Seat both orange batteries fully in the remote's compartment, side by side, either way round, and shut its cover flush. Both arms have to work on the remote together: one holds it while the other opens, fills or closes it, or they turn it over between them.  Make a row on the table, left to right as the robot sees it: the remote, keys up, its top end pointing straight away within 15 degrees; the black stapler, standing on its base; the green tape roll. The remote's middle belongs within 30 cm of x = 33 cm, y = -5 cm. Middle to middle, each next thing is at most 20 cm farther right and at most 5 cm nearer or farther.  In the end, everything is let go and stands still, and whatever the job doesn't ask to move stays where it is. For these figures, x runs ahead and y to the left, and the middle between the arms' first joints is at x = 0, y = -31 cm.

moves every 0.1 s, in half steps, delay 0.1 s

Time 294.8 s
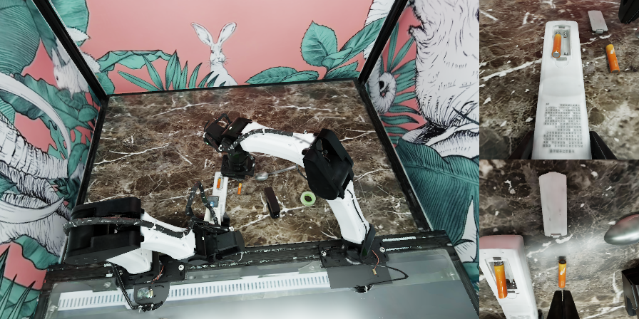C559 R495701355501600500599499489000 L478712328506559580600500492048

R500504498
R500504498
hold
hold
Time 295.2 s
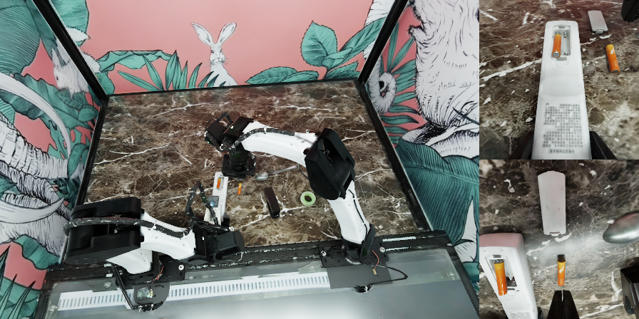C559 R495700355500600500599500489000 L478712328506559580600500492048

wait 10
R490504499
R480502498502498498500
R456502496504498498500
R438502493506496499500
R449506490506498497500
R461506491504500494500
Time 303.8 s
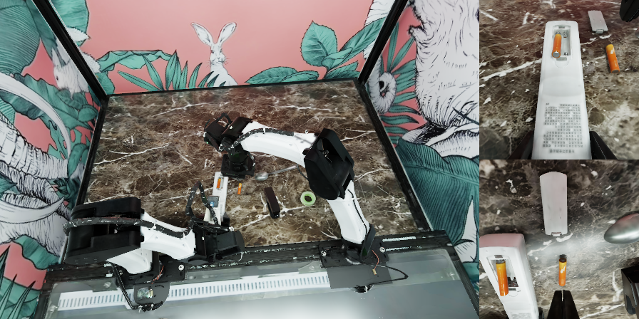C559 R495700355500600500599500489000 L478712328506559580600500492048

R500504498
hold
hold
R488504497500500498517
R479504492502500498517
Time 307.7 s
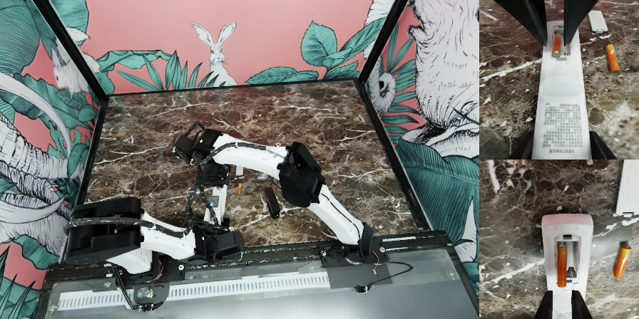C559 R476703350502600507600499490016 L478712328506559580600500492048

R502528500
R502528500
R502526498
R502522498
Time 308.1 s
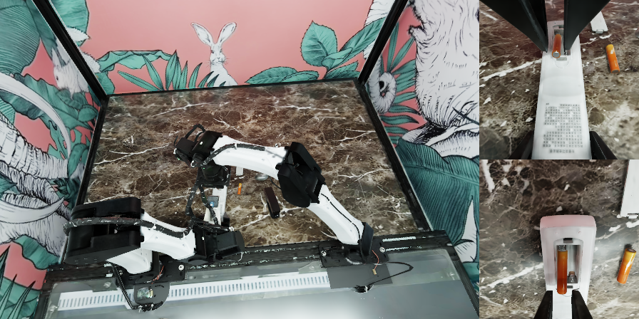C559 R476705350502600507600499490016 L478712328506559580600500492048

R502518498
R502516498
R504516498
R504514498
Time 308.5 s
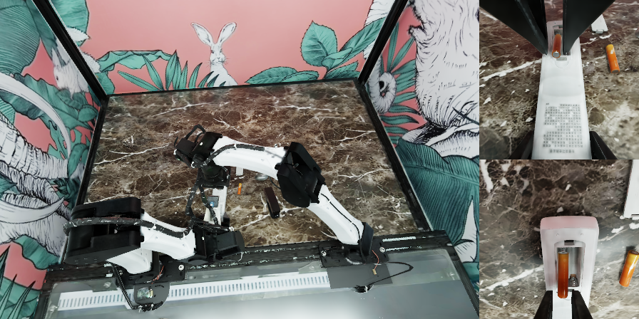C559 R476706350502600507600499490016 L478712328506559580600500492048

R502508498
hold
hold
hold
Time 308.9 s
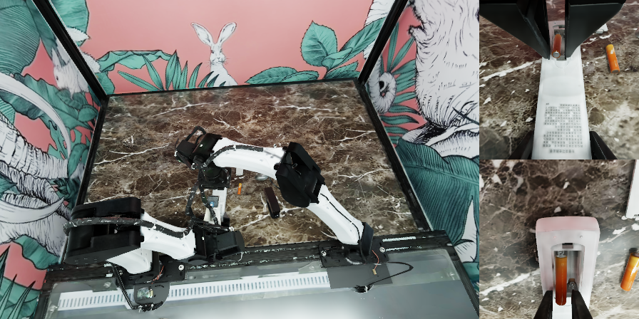C559 R477707350503600507599498490016 L478712328506559580600500492048

hold
R500500500
R498502500
hold
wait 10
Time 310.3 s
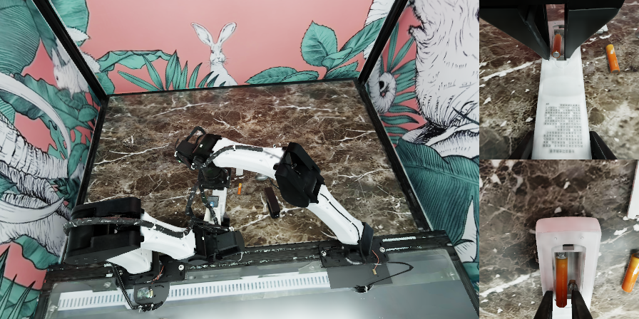C559 R477708350503600507599498490016 L478712328506559580600500492048

R498498500500500502495
R500498500500500502495
R500500500500500500493
R500500498500500500494
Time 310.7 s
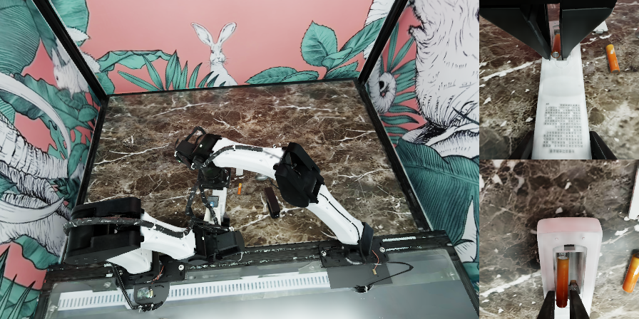C559 R477708350503600507599498490011 L478712328506559580600500492048

R498500500500500502495
R498500500500500502495
R498500500500500502495
R498500500500500502505
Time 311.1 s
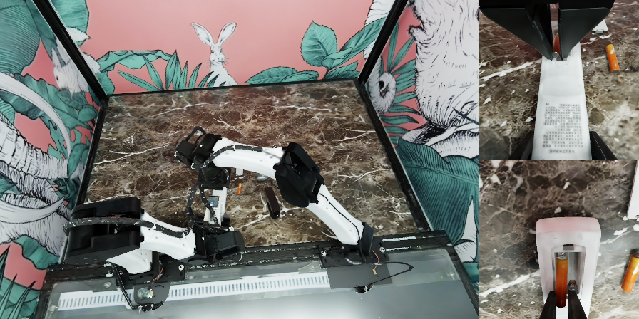C559 R477708350503600507599497490009 L478712328506559580600500492048

hold
R500500502
R500500504
R501500508500496500500
R501500512
R501500516500492502500
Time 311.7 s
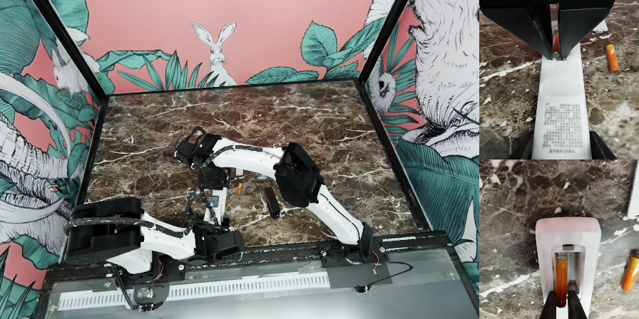C559 R477708350503600507600497490009 L478712328506559580600500492048

R500500522500490502500
R502502526502490500500
R501504530506490501500
R503508530510492501500
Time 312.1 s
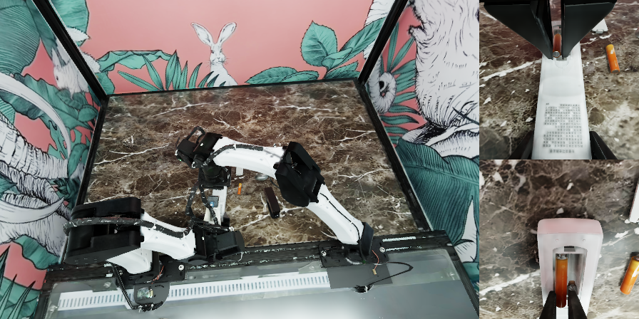C559 R477708351503600505600498494009 L478712328506559580600500492048

R503512530514494499500
R503516530516496499500
R505520531520496500500
R505520531520496498500
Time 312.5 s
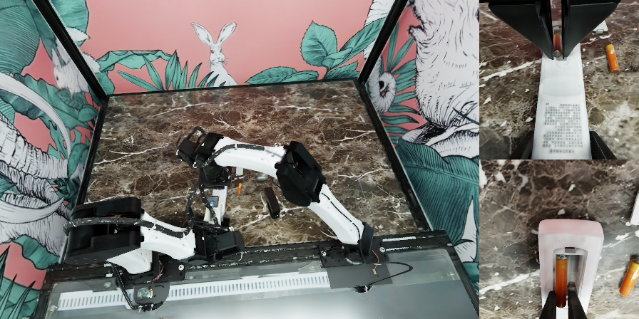C559 R477708351501600506600499496009 L478712328506559580600500492048

R505522531520496496500
R505522531519496494500
R505522531517496493500
R504520528514498495500
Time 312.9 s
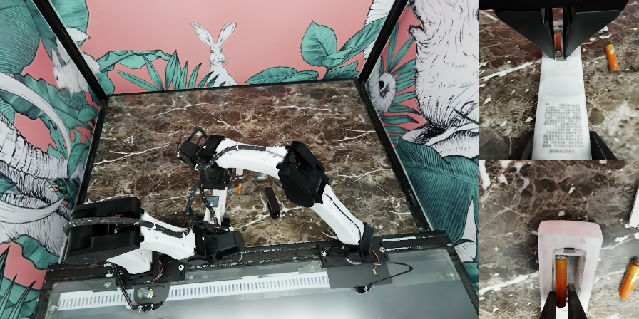C559 R477708351500600509600500497009 L478712328506559580600500492048

R504520526512498495500
R504520524512498495500
R504520524512498495500
R504520524512498495500
R504520524512498495500
R504520524512498495514
R504520524512498495508
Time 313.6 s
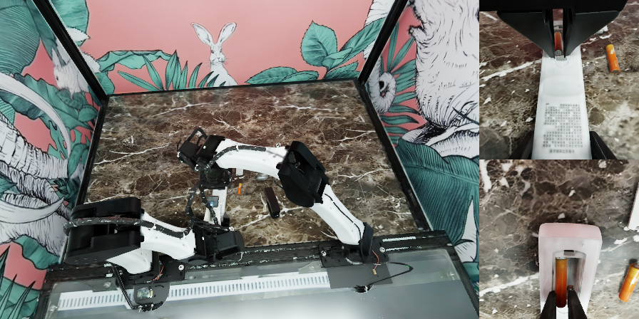C559 R477708351501599510600499497011 L478712328506559580600500492048

R502520524512498497500
R498520524510498499500
R498520524510498499500
R498520524510498499500
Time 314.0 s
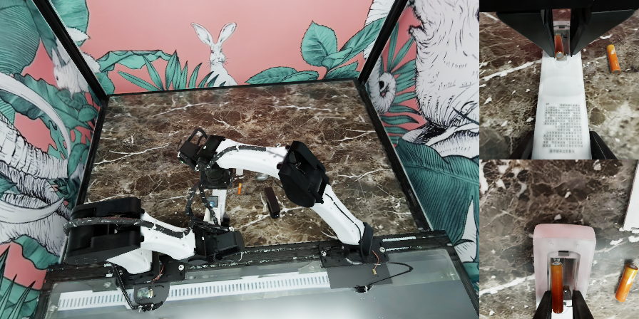C559 R478708352502599511600499497017 L478712328506559580600500493048

R498520524510500499500
R498520522510500499500
R495510516506500501500
R493502509502500500500
R491486507498502502500
R492470505494504501500
R493464507490506501500
R497460508488508499500
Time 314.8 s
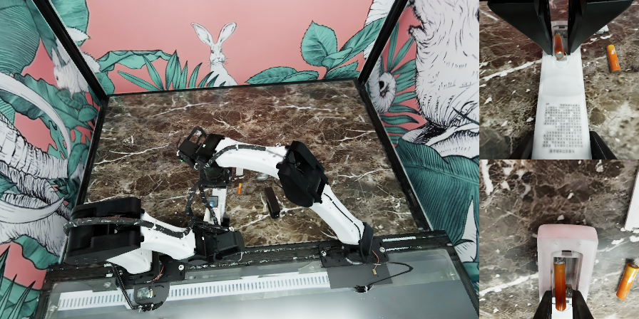C559 R476706352500599510600501497017 L478712328506559580600500493048

R514476501489508493500
R522494496491506489500
R525504492493504487500
R519504494495504490500
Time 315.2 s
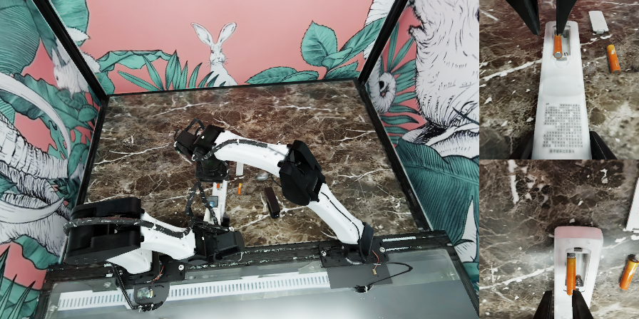C559 R475702354498600507600503495017 L478712328506559580600500493048

R514502495497504492500
R512498497497502494500
R510496499
R506496501
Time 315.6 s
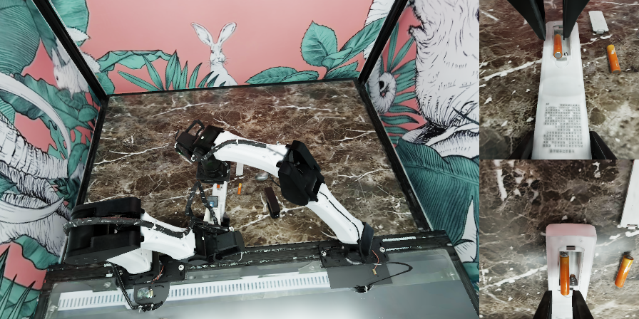C559 R476703353501600506600500494017 L478712328506559580600500493048

R504500502
hold
hold
hold
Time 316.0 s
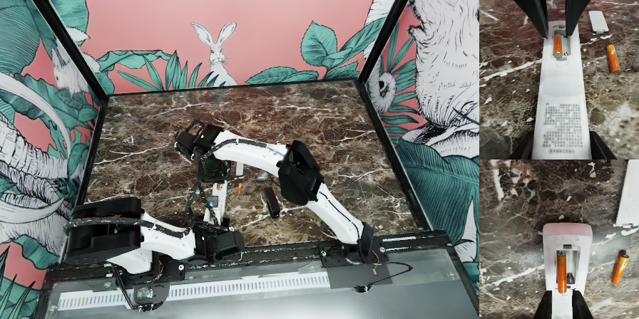C559 R477702353502600505600499493017 L478712328506559580600500493048

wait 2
R498502496
R499506494502498500500
R499512490502496500500
R501518486500494500500
R501516486502494500500
R497510490502494502500
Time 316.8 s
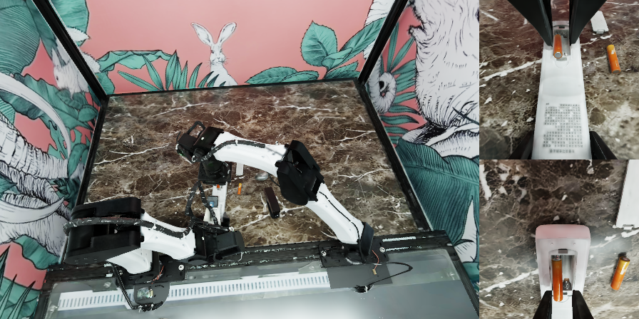C559 R478705352504600504600497493017 L478712328506559580600500493048

R493506489504494504500
R493502491504494504500
R495500492504494502500
R497502492502494502500
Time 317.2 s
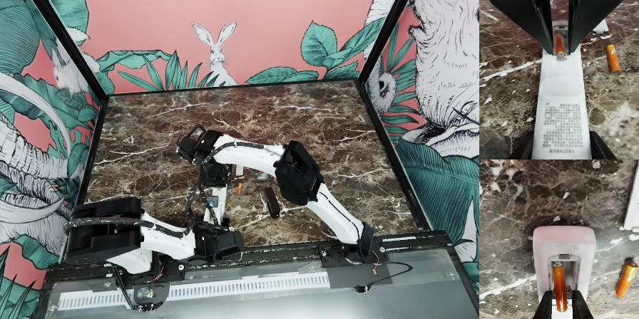C559 R478708352503600504600497494017 L478712328506559580600500493048

R499502492502494502500
R499502492502494502500
R499502490502494502500
R499502490502494500500
R499502492502494500500
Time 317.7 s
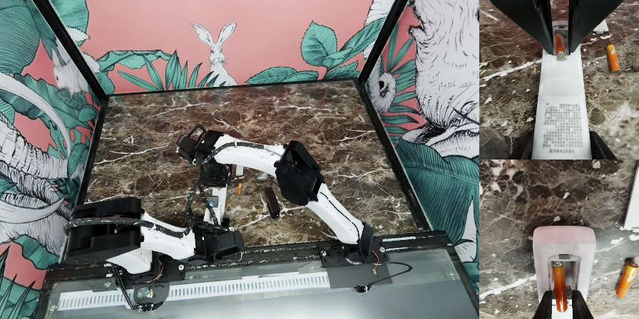C559 R478708352503600505600497494017 L478712328506559580600500493048

R499502492502494500500
R499502492
R499502492
R499502490
R499502492
R499502492500494500495
R499502492500494500495
R501502492500496500492
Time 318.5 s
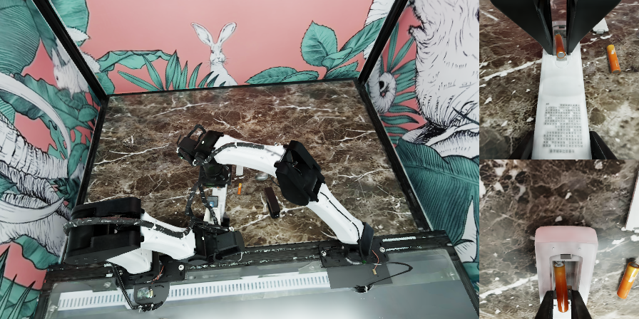C559 R477708352502600505600498494014 L478712328506559580600500493048

R503502490500496500494
R503502492500498498495
R503502492498498498495
R503502492498498498495
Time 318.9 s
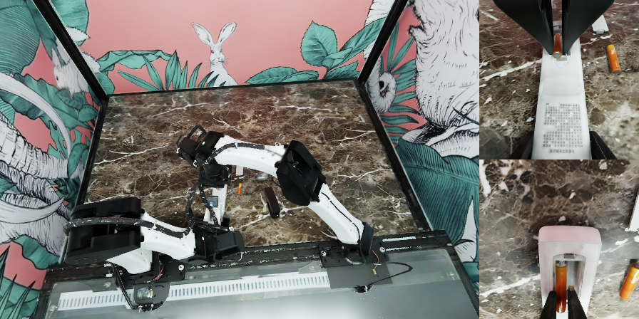C559 R477708352501600506600499495009 L478712328506559580600500493048

R502502494498498498505
R502502494
R501500494
R500500496
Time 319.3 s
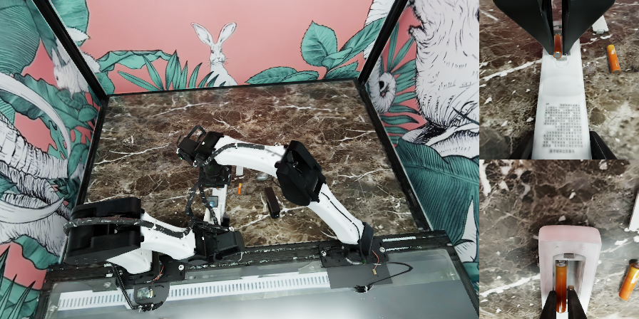C559 R477708352501600506600499496009 L478712328506559580600500493048

R498500498
R498498502496500500500
R495496508
R493498515496502502500
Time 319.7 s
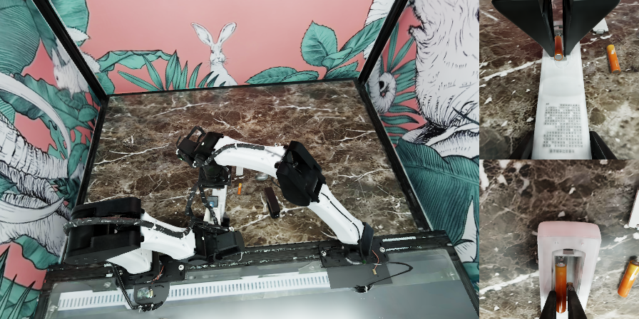C559 R477707351502600505600498497009 L478712328506559580600500493048

R494498524
R494498530
R493498532502502504500
R493498538504502504500
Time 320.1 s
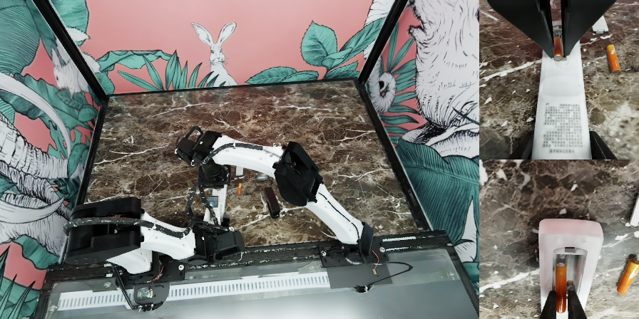C559 R477707351504600503600496498009 L478712328506559580600500493048

R493498536503502506500
R493498540505504506500
R494498542505504506500
R494498544507504507500
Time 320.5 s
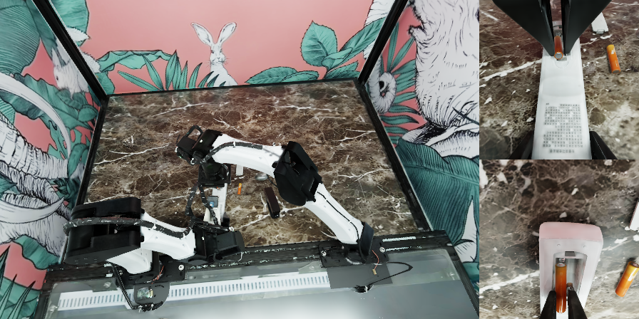C559 R477707352504600502600496499009 L478712328506559580600500493048

R493498542507504507500
R493500538508504505500
R493498538508506505500
R493498538508506505500
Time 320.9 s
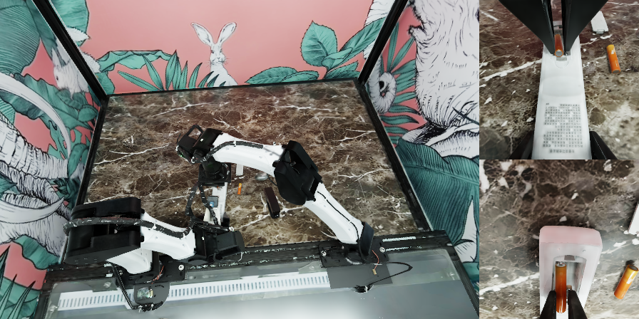C559 R477707352504600502600496500009 L478712328506559580600501493048

R495498538508506505500
R495500538508506505500
R495500536508506505500
R495498530508504505500
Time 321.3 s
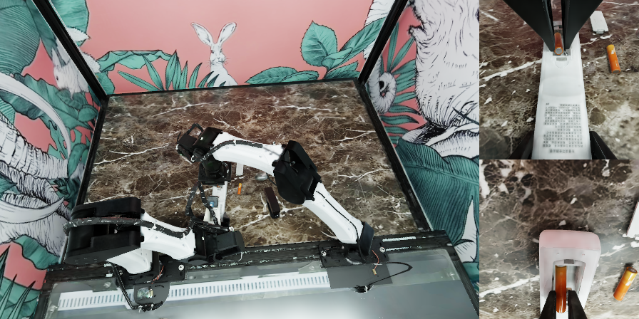C559 R477707353504600502600496499009 L478712328506559580600501493048

R494500524508502505500
R494500524508502505500
R494500524508502505500
R494498522508502505500
R494500522508502505500
R494500522507502507500
R494502522511504509500
R494502522513504513500
R494504522515504515500
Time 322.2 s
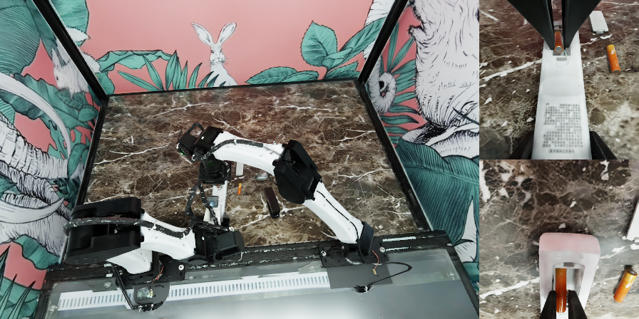C559 R477708354502600502600498499009 L478712328506559580600501493048

R494504522517506517500
R494506522517506517500
R494506522519506518500
R494506522519506516500
